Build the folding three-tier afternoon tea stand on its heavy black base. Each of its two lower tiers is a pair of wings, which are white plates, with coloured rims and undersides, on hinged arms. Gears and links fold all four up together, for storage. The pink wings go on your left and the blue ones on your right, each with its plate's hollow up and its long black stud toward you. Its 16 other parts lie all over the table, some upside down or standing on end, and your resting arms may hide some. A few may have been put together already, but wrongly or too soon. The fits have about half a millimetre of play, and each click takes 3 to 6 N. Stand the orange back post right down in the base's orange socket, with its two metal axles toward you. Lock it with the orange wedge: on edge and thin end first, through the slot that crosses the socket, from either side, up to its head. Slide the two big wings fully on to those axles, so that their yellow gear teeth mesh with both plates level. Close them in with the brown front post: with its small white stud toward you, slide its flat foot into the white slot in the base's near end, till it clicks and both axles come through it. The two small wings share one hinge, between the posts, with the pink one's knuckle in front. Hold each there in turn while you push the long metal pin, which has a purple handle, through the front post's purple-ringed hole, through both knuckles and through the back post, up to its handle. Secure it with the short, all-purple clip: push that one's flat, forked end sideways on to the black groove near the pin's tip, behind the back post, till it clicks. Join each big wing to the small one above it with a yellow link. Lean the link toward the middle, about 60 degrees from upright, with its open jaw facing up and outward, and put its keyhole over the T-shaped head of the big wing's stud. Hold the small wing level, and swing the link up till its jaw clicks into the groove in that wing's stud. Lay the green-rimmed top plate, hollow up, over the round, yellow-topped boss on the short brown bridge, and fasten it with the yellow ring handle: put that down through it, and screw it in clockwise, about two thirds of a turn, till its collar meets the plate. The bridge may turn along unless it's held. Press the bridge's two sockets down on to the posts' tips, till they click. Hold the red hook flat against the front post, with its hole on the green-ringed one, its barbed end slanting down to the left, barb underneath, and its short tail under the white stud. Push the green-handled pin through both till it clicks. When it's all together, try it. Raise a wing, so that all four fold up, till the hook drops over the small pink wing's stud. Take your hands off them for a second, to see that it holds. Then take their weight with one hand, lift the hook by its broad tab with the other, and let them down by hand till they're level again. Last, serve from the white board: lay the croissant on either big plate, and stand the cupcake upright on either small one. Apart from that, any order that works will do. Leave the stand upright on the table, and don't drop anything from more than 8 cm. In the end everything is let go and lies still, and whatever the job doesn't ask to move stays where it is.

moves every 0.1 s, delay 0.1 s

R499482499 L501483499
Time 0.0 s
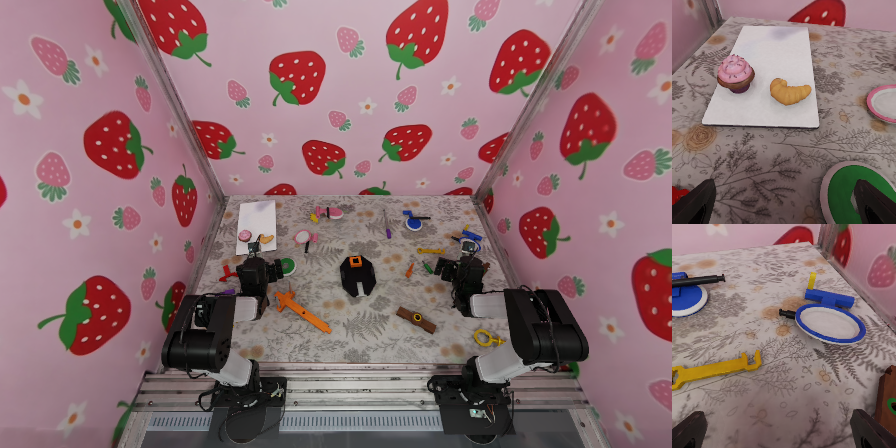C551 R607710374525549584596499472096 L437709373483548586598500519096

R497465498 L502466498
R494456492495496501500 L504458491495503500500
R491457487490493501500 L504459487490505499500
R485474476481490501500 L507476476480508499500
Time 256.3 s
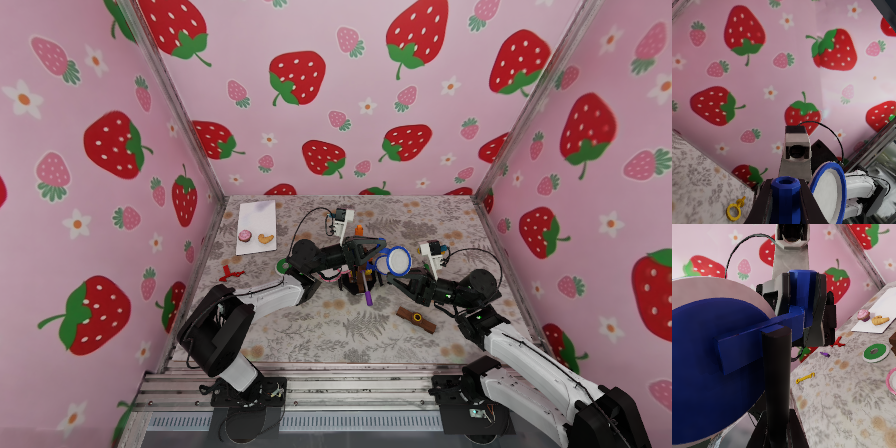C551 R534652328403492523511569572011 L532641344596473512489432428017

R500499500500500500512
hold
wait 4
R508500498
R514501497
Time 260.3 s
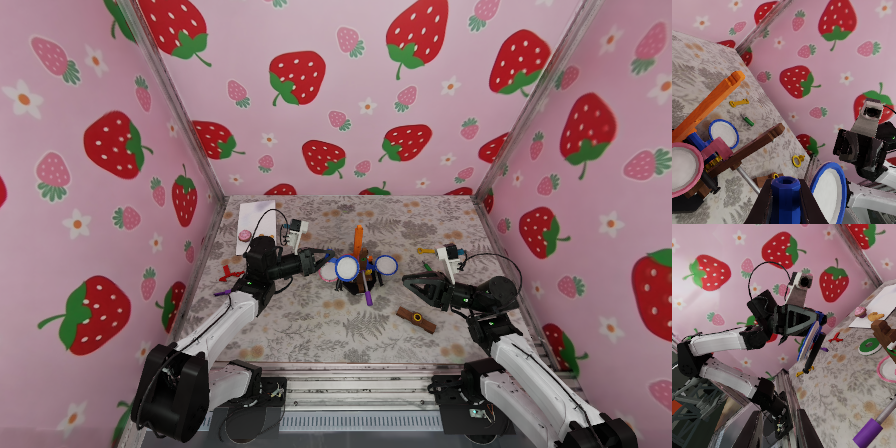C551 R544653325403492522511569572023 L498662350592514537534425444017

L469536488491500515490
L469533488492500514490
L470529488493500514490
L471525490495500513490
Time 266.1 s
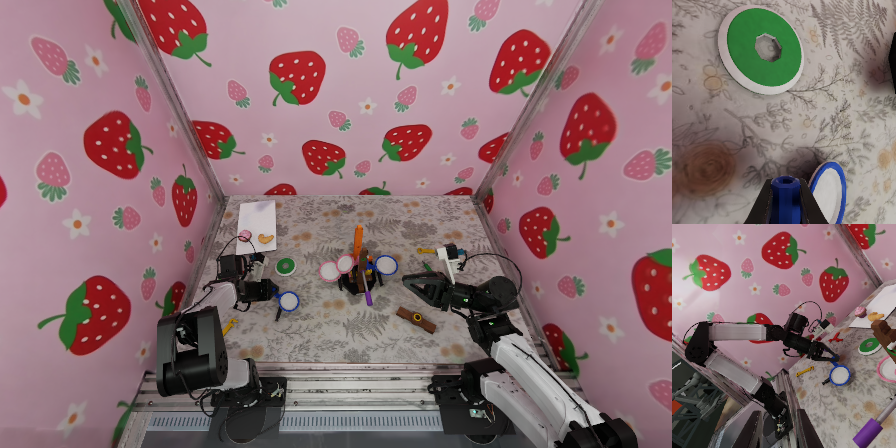C551 R544653325403492522511569572024 L451715349547578541588455484017

L501505499
L500503499
hold
hold
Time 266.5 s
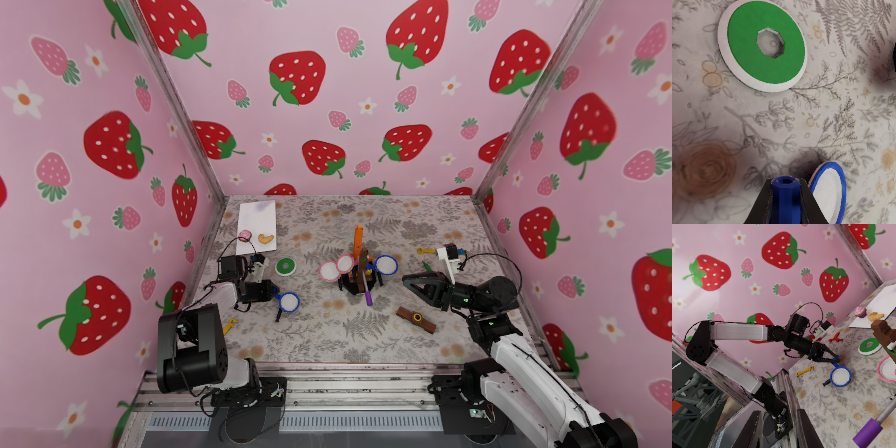C551 R544653325403492522511569572024 L451716349547578540588455485017

hold
R488498490504497496540 L500500500500501500523
R476496481508494493540 L500500500500501500523
R471493478510493492540 L500500500500501500520
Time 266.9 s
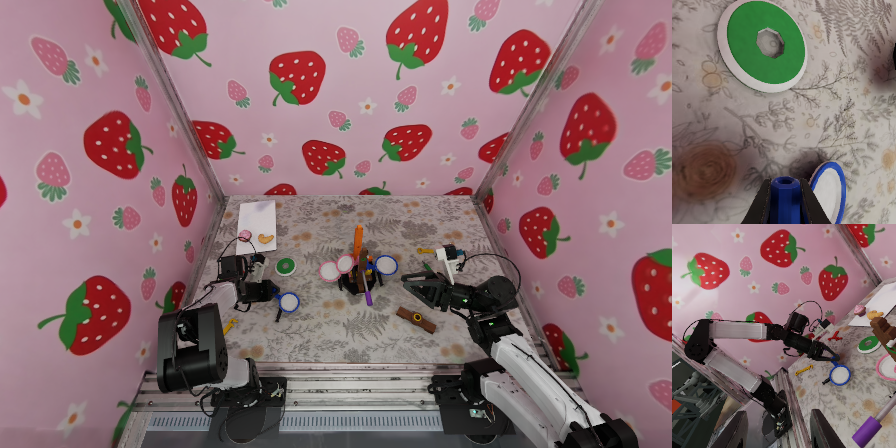C551 R542654324402493520510568572052 L451716349547578540588455484029

R468495485514494490530
R465505493515495488520
R473507498512497490506
R472514504513497490500 L496493497
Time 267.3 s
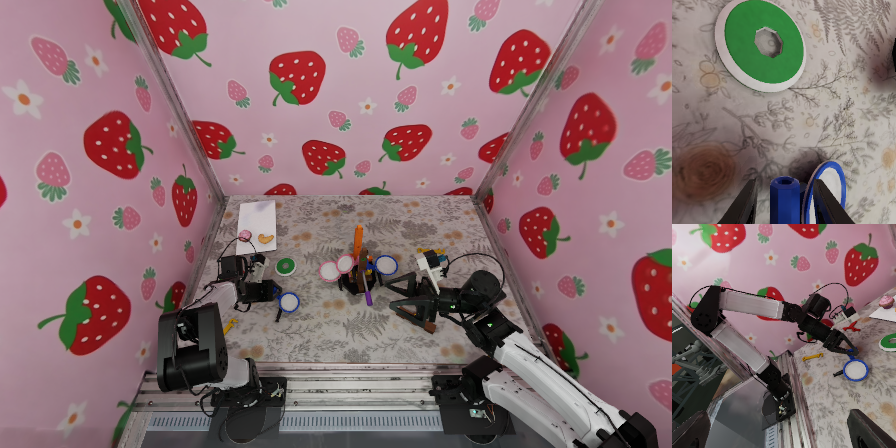C551 R531653316400500507506558582091 L451716349548578540588455484039

R471517507515497490500 L492487494
R472509504516496492500 L492485494
R470508504517495492500 L493478495
R469509507518494493500 L494474494
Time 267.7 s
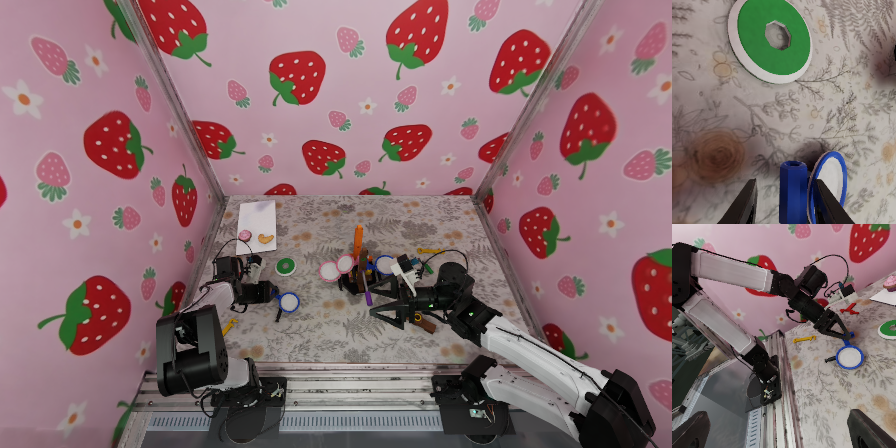C551 R522662317401513501508551586092 L449715347547579539588454485039

R470510507517494493500 L494475494501501501500
R469514508517493493500 L498469496502504506500
R468514508518493493500 L502465497502507510500
R469511508517493494500 L502465498503508512500
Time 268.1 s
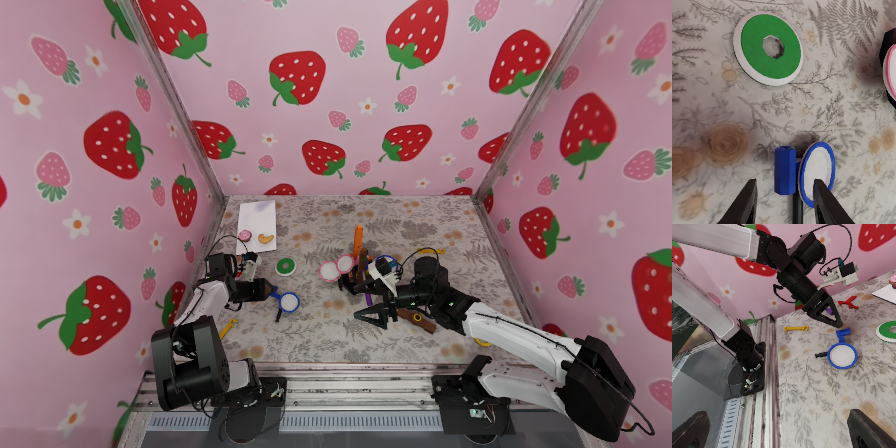C551 R513669318403523496506539592092 L447707346546579540588456483039

R468514508517492493500 L502464499503509515500
R467515508517492492500 L501465498501509517500
R468514507516492493500 L501468498501508516500
R467518507516492492500 L500466498501508517500
